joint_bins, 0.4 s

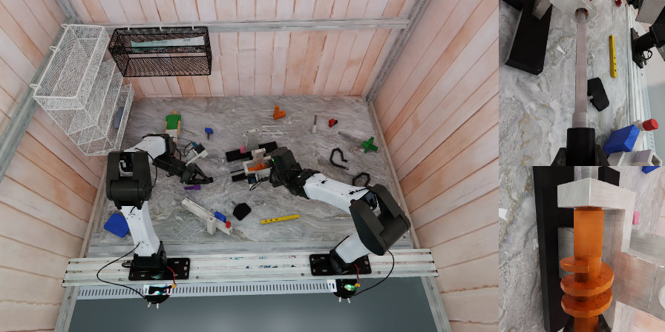R joints 36 87 46 -2 7 -75, 340 -82 92, 64 33 -69, 68 17 71, 16. L joints -1 117 77 -75 59 69, 293 153 83, -25 -85 -47, -70 -17 69, 20. Camera -148 -5 966, 49 0 -87, -2 -100 -1

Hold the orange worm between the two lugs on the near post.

128 128 128 128 128 128 0 120 127 129 138 131 114 0
